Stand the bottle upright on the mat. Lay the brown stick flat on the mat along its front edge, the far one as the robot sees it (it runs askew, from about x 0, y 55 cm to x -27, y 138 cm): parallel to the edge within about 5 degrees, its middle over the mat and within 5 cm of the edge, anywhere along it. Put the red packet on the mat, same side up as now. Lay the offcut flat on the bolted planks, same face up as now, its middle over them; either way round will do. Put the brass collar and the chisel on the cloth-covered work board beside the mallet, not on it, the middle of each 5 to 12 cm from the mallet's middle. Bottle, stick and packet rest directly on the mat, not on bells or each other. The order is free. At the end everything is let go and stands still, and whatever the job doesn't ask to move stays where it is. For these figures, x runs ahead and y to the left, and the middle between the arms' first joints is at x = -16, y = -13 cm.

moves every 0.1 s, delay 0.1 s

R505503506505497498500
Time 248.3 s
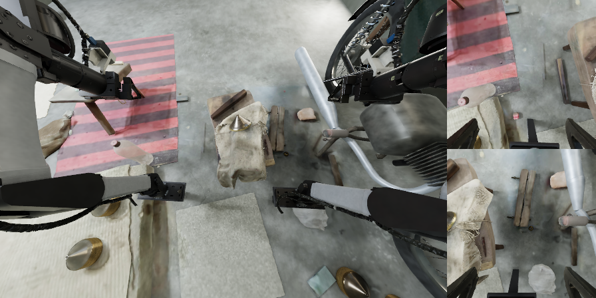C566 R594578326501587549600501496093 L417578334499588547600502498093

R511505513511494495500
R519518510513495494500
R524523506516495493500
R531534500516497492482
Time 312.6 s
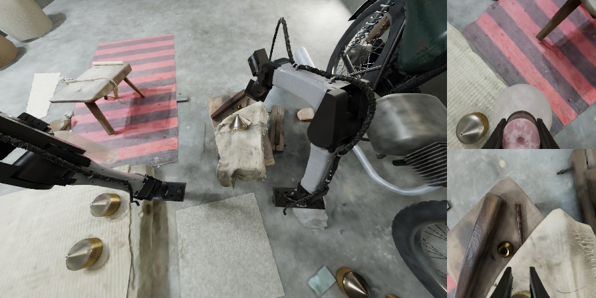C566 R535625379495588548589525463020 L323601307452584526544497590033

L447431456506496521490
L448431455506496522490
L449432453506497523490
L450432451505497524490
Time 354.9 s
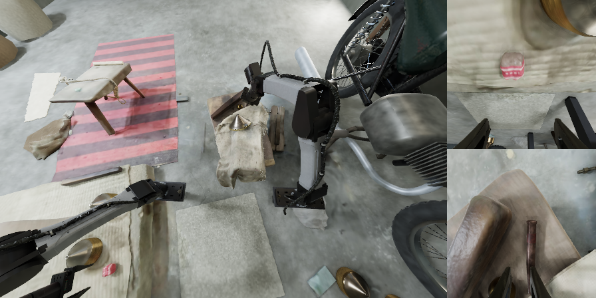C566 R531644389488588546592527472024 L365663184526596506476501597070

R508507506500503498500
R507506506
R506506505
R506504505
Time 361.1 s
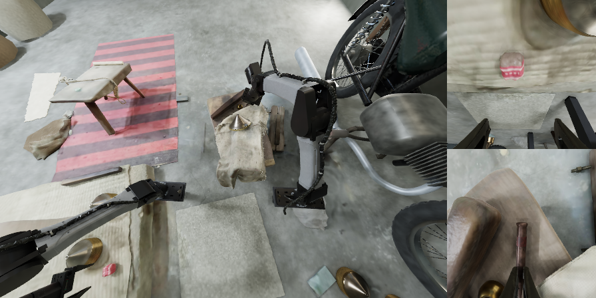C566 R533644389492590543593522471008 L365663184526596506476501597070

R492488507505499502493
R491491507505499502493
R491495507505500503493
R492497507505500503493
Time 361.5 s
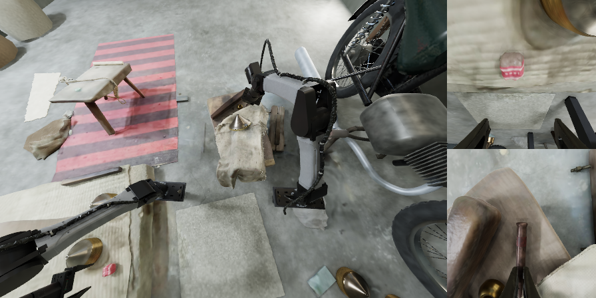C566 R533645388492590543593522471008 L365663184526596506476501597070

R492498507505500502493
R493498507504500502493
R493499505503500502493
R493499504503500502493
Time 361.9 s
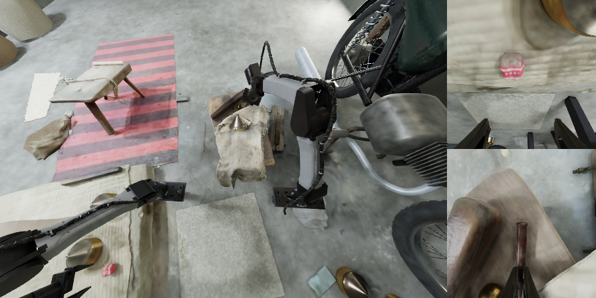C566 R533645389491589544593523472008 L365663184526596506476501597070

R494499504503500502493
R494500504
R494500503
R494500502
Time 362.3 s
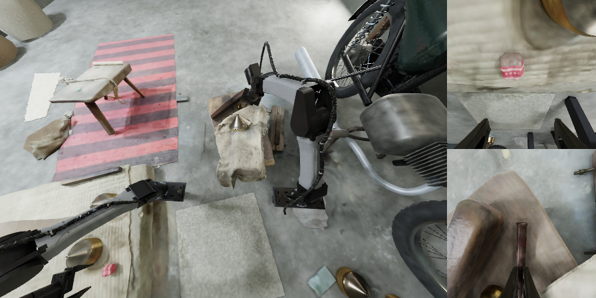C566 R533645390491589546593524472008 L365663184526596506476501597070

R495500502
R495500502
R495500501
R495500501
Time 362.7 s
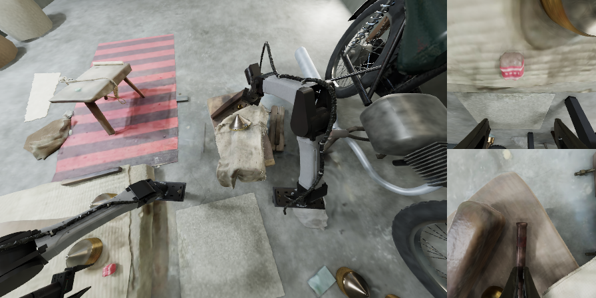C566 R532645390490588546593525472008 L365663184526596506476501597070

R495500500
R496500500
R497500500
R497500499
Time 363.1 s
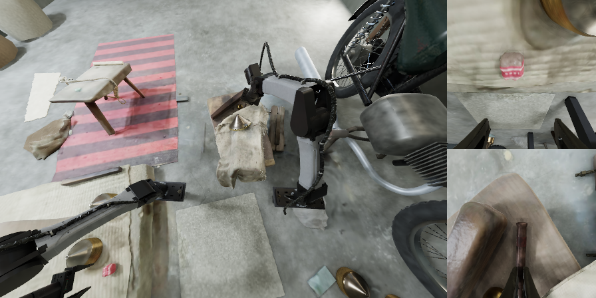C566 R532645391490588547593525473008 L365663184526596506476501597070

R497500499
R498494499499500499493
R498488499
R498484499497500493493
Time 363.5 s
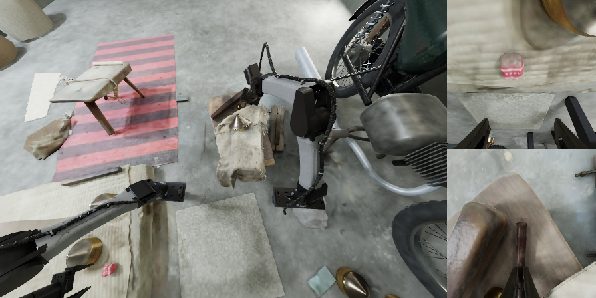C566 R532645390490588547593525472008 L365663184526596506476501597070

R498481499496500489493
R499481501497500485493
R505483500497501483493
R509486500499501487493
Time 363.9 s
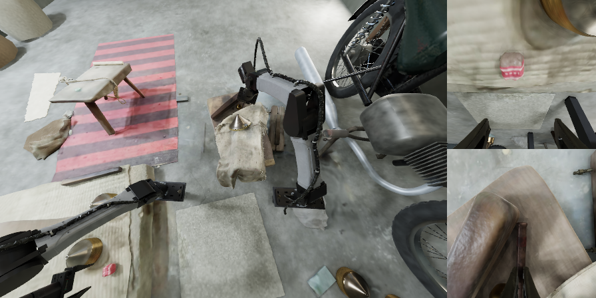C566 R528644390499591542595514473008 L365663184526596506476501597070

R510489500500501491493
R510491500501501495493
R510492504502501496493
R509494505503501497493
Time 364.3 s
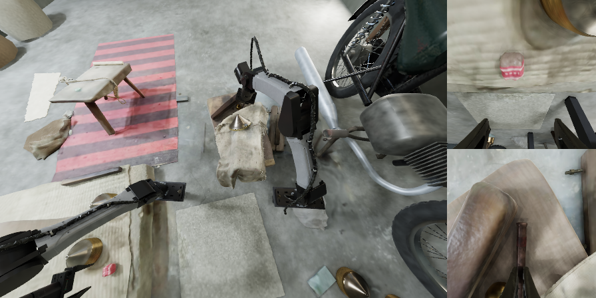C566 R528645389503592539596509473008 L365663184526596506476501597070

R509496505503501497493
R509498504503501497493
R509500504502501497493
R509501504
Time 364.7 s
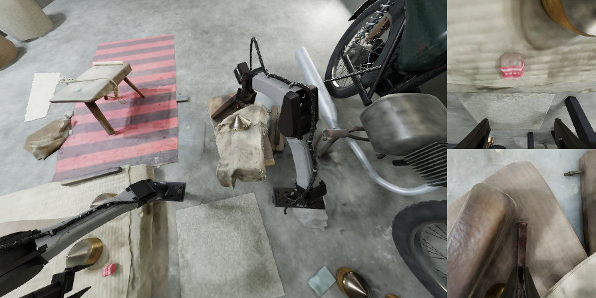C566 R528645389504591541596508473008 L365663184526596506476501597070

R509501504
R509501504
R509501504
R509501504
R509501504
R509501504
R509501504
R508501503
R506501502
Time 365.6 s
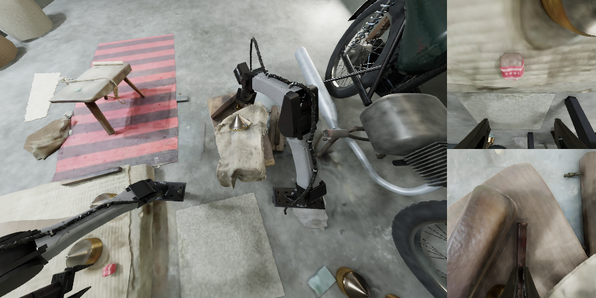C566 R528645390504591542596508473008 L365663184526596506476501597070

R505501501
R505501500
R505501500
R504501500
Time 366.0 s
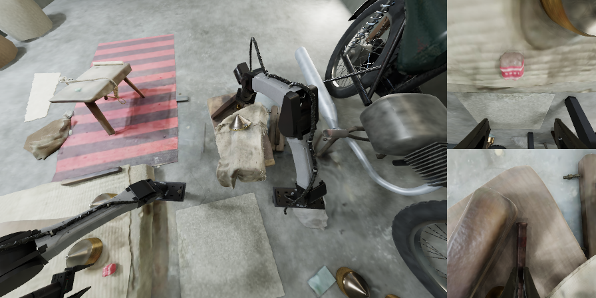C566 R528645390505591542596508473008 L365663184526596506476501597070

R504501500
R504501499
R504501499499501499514
R504501499499501499512
R503501499499500500510
R501497500
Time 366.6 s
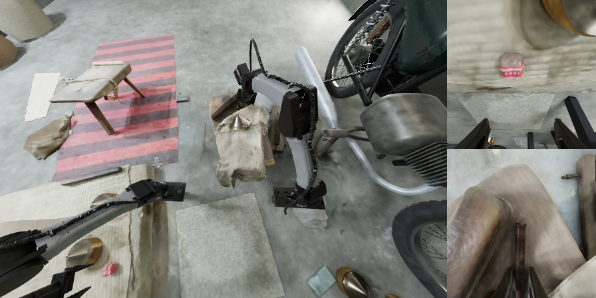C566 R529646390506591542596506473019 L365663184526596506476501597070

R501497500
R501497500
R500492498
R500487497
R500477493
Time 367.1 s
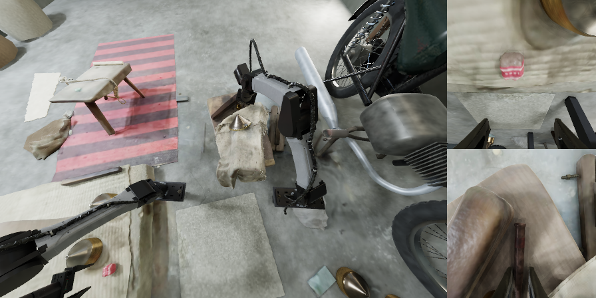C566 R529646390506591542596506473019 L365663184526596506476501597070

R500466489
R503452477499501500500
R504438468499502500500
R503432468502503502500
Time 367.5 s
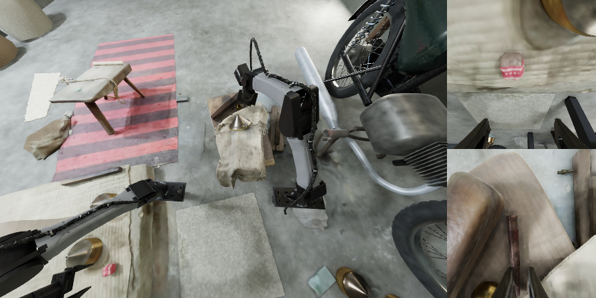C566 R532644385509593536596501472019 L365663184526596506476501597070

R501433470504503503500
R496445480506501504500
R490456489507498504500
R487467495507498504500
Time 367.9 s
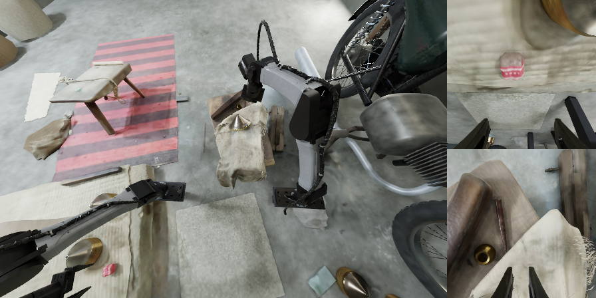C566 R535631378510593536595502470019 L365663184526596506476501597070

R487472497506498504500
R487472498506498504500
R487470499507498504500
R487470499507498504500
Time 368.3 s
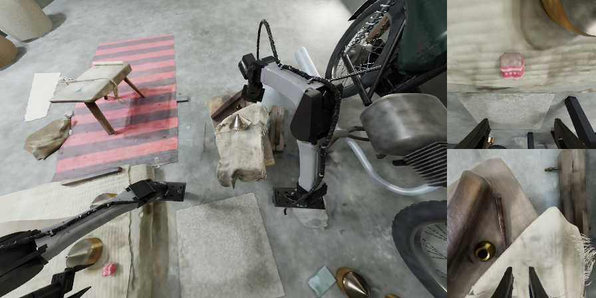C566 R535632378510593536595501470019 L365663184526596506476501597070

R487470499507498504500
R489473499506499504500
R493481501505499503500
R497491502
